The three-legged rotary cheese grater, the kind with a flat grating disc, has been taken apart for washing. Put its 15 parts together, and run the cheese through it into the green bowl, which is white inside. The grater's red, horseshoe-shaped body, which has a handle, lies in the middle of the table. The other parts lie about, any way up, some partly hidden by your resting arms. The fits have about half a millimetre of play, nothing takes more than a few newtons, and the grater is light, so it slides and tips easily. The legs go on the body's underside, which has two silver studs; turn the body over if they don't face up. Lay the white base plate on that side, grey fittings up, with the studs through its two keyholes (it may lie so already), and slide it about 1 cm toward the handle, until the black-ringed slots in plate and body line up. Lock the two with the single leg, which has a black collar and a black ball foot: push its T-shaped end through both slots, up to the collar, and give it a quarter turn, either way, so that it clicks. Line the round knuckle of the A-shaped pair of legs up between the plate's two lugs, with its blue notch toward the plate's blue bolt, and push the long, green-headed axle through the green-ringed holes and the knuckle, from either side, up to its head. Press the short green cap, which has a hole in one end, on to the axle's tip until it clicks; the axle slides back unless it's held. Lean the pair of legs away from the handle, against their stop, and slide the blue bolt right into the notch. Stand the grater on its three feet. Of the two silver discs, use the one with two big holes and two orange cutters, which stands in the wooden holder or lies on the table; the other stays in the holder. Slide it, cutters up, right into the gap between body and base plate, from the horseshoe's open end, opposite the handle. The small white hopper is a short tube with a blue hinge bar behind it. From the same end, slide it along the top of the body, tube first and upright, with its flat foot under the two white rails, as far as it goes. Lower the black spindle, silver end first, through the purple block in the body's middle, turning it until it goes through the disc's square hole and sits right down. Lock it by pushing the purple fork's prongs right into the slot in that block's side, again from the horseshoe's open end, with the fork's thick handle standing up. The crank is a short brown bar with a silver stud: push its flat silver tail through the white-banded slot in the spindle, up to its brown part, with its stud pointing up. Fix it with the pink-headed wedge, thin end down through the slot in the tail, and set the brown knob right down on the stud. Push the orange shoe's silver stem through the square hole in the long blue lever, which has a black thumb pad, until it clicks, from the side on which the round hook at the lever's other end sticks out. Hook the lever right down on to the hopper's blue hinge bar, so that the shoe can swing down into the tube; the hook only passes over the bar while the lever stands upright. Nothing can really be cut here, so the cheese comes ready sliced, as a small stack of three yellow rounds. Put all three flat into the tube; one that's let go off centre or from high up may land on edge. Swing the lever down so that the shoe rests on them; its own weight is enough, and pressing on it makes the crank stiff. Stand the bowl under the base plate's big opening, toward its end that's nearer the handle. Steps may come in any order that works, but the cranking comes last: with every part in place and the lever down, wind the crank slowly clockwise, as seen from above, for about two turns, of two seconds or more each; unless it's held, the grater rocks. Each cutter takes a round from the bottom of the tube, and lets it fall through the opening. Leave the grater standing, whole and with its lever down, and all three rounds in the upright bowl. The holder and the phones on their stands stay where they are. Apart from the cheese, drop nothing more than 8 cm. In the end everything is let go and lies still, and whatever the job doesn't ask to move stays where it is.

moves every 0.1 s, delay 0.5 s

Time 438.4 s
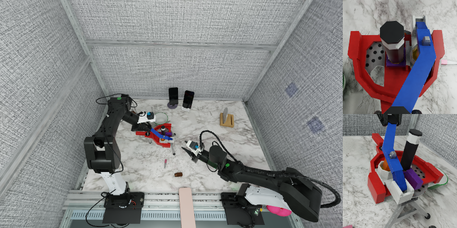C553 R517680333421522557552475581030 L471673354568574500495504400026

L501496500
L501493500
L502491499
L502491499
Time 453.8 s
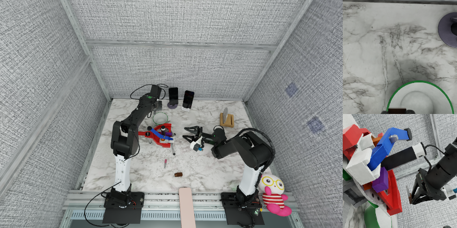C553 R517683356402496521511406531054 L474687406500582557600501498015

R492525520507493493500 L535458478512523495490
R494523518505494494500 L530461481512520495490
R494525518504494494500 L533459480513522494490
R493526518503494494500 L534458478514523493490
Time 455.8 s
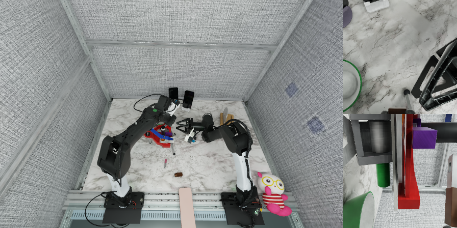C553 R508692372400500502500400498054 L503677375541578547576500435015

L509470503511503493490
L508471504511503493490
L507471504511502493490
L507471504511502493490
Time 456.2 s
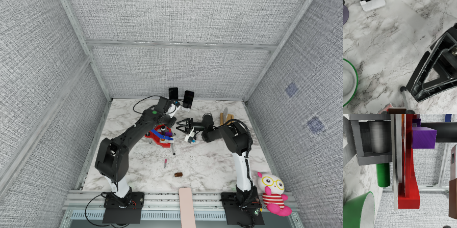C553 R508692372400500501500400499054 L503677372542578547575500434015

L507473505510502493490
L507480505508502495490
L506491504504502497490
L503499502
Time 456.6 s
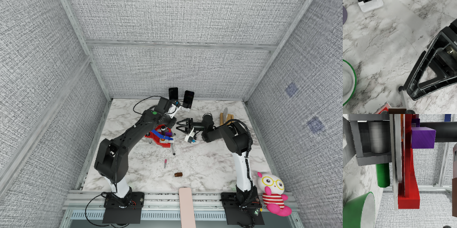C553 R508692372400500501500400499054 L503677372542577547575500433015

L502502501
L500503501
L500504501
L500504501
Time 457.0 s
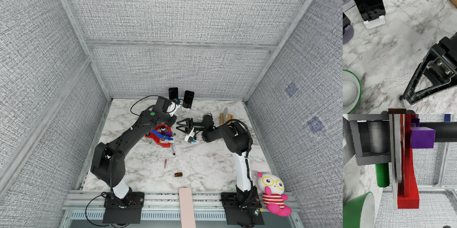C553 R508692372400500502500400499054 L505669373547570554574502432015

L500503501
L500504501
L500503501
L500503501
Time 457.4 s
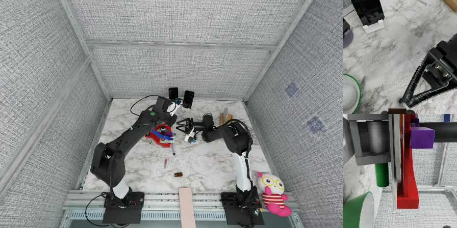C553 R508692372400500502500400498054 L505669373548570553573502432015

L500503501
L500502501
L499501500
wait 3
R489499501 L499499499
R480499502500499500500 L498499498500501500490
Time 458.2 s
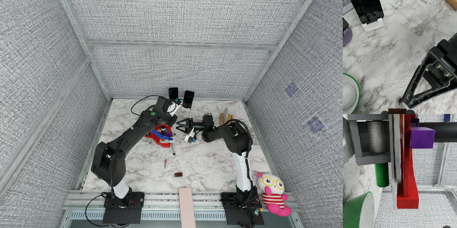C553 R508692372400500502500400498054 L506670373548570553573502432015

R474500503 L498499498
R477504502 L498499497
R480510501496500498500 L499499496500502500490
R484512502496501498500 L499500495
R484510503497501498500 L498500495500503500490
R487510503497502499500 L498500495
R487510502497501499500 L497500495
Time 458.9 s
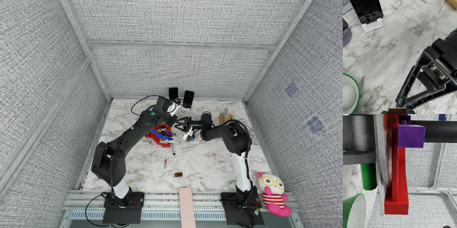C553 R503689372400498499502400495054 L506670373548570553572502431015

R487511502497501499500 L497500496
R486509502497502499500 L496500496
R485508502497502499500 L496500496
R487508501497501498500 L496499497
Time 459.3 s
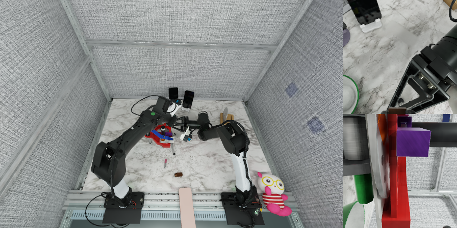C553 R500689373400498499502400496054 L506670372549570552571502430015

R490509502498501498500 L497497498
R494510502498501498500 L498495498
R495509501 L499496498
R495509501
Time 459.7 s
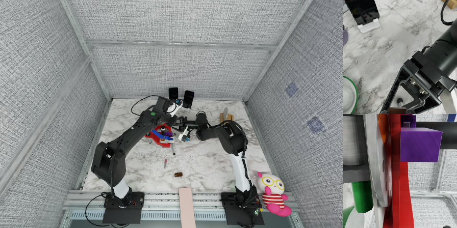C553 R497690372400498499502400497054 L506671372549571551570502429015

R495509501
R495508501 L500502500
R497505500 L500502500
R499502500
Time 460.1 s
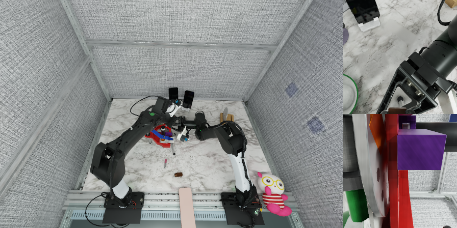C553 R496690373400499499501400497054 L505670371550570551570502429015

hold
hold
hold
hold
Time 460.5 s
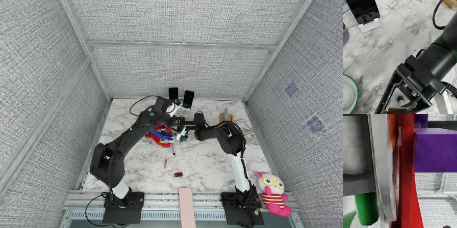C553 R495692373400500500500400499054 L505670371550570551570502429015

hold
R500499500500500501460 L499502500
R500499500500500501460 L498502499
R500499500500500501465 L497502498
R500499500500500501473 L496500497
R500499500500500500473 L497497498
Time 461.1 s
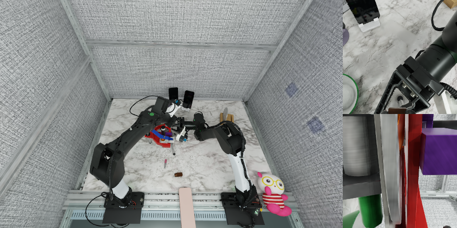C553 R495692373400500500499400499054 L505670371550570551570502429015

R500499500500500500473 L498495499
L499492500
L499493500
L499493500
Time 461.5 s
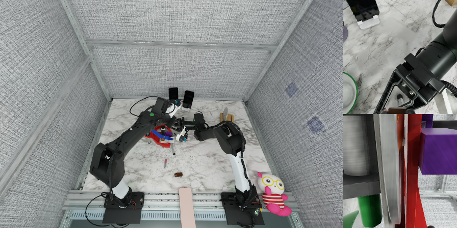C553 R495692373400500500500400499028 L505671371549571550570501429015

L499493500
L500494499
L500496500
hold
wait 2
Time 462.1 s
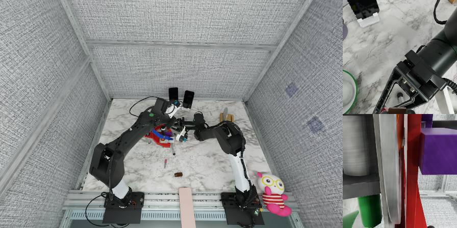C553 R495692373400500500500400499028 L504671370549571550570502429015

L500501500
L500500499
L500500497501500500490
L500499496
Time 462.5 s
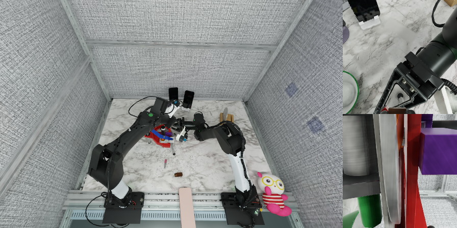C553 R495692373400500500500400499028 L504670370550570551570502429015

L499498497
L498496498
L497497498
L497498497
L495499496
L494500495
L495500496
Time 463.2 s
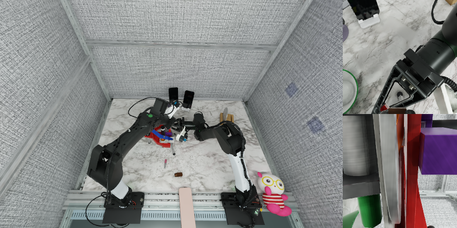C553 R495692373400500500500400499028 L504670369550570551570502429015

L498500498
hold
hold
L497500497
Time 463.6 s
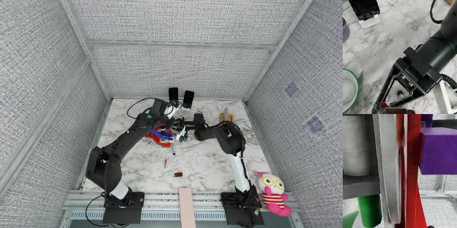C553 R495692373400500500500400499028 L502670368550570552570502429015

L494500494
L491500491
L491500491
L492500492
L494501493
L494501493
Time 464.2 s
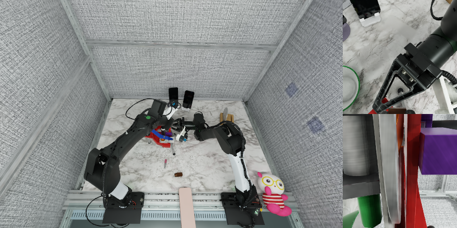C553 R495692373400500500500400499028 L501670367550570552570502429015

L494501493
L493500493
L496501495
L498501497
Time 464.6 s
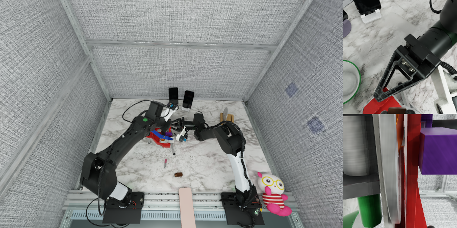C553 R495692373400500500500400499028 L498670364550570552571503429015

hold
hold
hold
R500500499500500500518 L499501499499500501514
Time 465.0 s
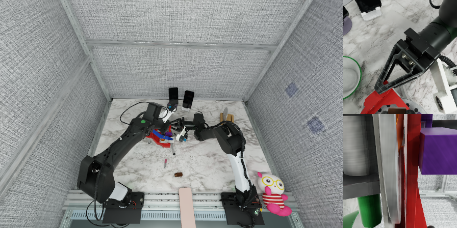C553 R495692373400500500500400499028 L497670362550569552571503429015

R500499499500500500518 L499501499500500501514
R500500499500500500516 L499501499500500501512
hold
R506498499 L498496498
R514498500 L496491496
R520498499 L493483493
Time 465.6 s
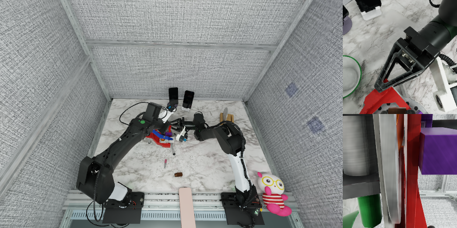C553 R495692373400501500499400499044 L496670362550569552570503429027

R525497498 L491476492
R532494498 L489469492
R535493496503499502500 L489466491
R525493495503498502500 L491469483501497499500
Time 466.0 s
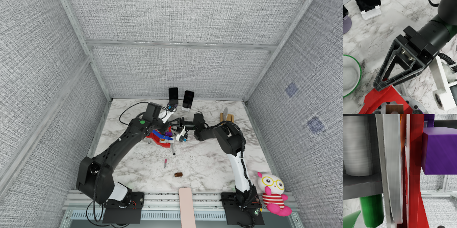C553 R495693373400501500499400500044 L496670361549570551570503429027

R514493495503498502500 L493474475500494499500
R505493494502497501500 L495485470501489498500
R502494494 L497494470501485498500
R502495495 L496510473500482498500
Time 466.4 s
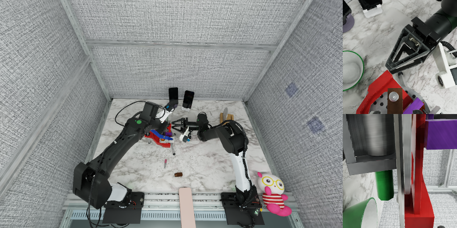C553 R504694374400502503498400501044 L493663358549570552571504429027

R502496496 L495518479499480499500
R502498497 L495522485500479498500
R502499498 L496519488502480497500
R502499499 L496518489504480496500
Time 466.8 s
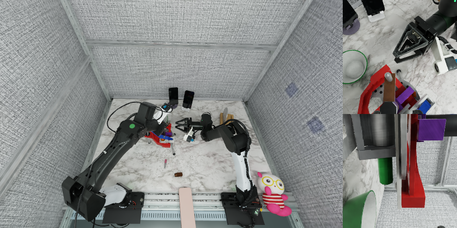C553 R507693374400501501499400499044 L492655348548567557573504432027

L496518490505480495500
R501499501 L497520490506479495500
R501499502 L496522490506479495500
L496525490506479495500
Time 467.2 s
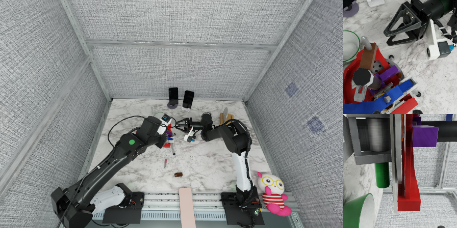C553 R507692372400500500500400499044 L492663337540569560581503442027

L495527490506478495500
L495529491506479495500
L496530491506479494500
L495523495506481495500
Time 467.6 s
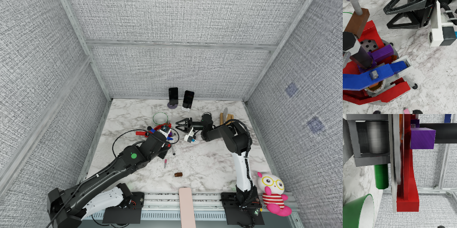C553 R507692372400500500500400499044 L492672329534568565587504451027

L496525496506482495500
L496526496506483495500
L495529495506484496500
L495520498505487497500
